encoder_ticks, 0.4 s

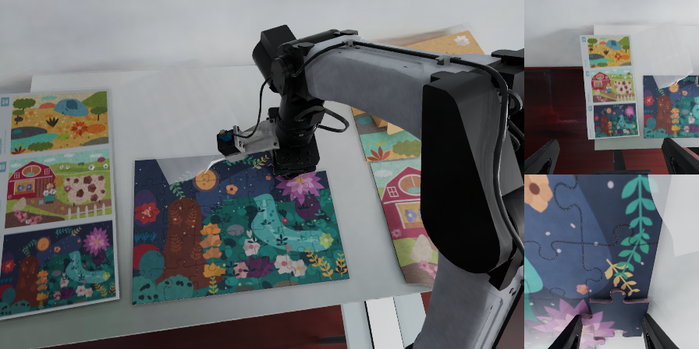R joints 18 119 82 -53 1 -72, 360 -116 17, -1 -1 -100, 100 -1 -1, 56. L joints 13 76 97 -84 7 11, 275 272 316, 47 -2 -88, 0 -100 2, 95. Camera 78 12 582, 41 -13 -90, -13 -99 8
2248,3406,2979,1441,2054,1226,56,2192,2917,3154,1098,2129,2170,95

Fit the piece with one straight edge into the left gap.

2248,3406,2979,1441,2054,1226,66,2192,2917,3154,1098,2129,2170,95
